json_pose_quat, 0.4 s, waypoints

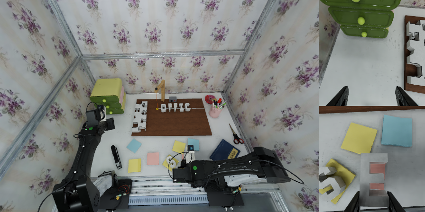R 102 -121 79, 57 -4 -82, -6 -100 1, 36. L 323 361 186, 70 10 -71, 14 -99 0, 68. Camera -124 35 866, 64 0 -77, -2 -100 -2
{"right": {"position": [0.102, -0.121, 0.079], "rotation": [0.013, 0.954, -0.028, 0.299], "gripper": 0.036}, "left": {"position": [0.323, 0.361, 0.186], "rotation": [0.028, -0.922, -0.064, -0.381], "gripper": 0.068}}

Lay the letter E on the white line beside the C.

{"right": {"position": [0.250, -0.166, 0.083], "rotation": [0.006, 0.953, -0.021, 0.302], "gripper": 0.029}, "left": {"rotation": [0.028, -0.922, -0.064, -0.380]}}
